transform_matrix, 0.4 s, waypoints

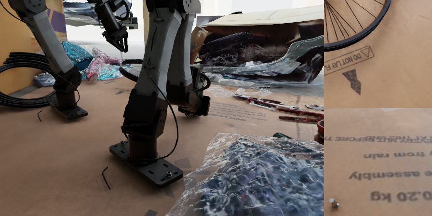R 378 -66 12, 82 36 -44, 40 -91 0, 5. L 275 275 201, 48 0 -88, -1 -100 0, 25. Camera -290 -638 321, 61 72 -34, 76 -65 0
right matrix: 0.403 0.404 0.821 0.378 0.176 -0.915 0.363 -0.066 0.898 -0.002 -0.440 0.012; gripper: 0.005
left matrix: 0.879 -0.005 0.477 0.275 -0.006 -1.000 0.000 0.275 0.477 -0.003 -0.879 0.201; gripper: 0.025

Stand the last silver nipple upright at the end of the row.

right matrix: 0.401 0.398 0.825 0.378 0.177 -0.917 0.356 -0.065 0.899 0.003 -0.439 0.012; gripper: 0.026
left matrix: 0.878 -0.006 0.478 0.276 -0.006 -1.000 -0.001 0.276 0.478 -0.002 -0.878 0.202; gripper: 0.026
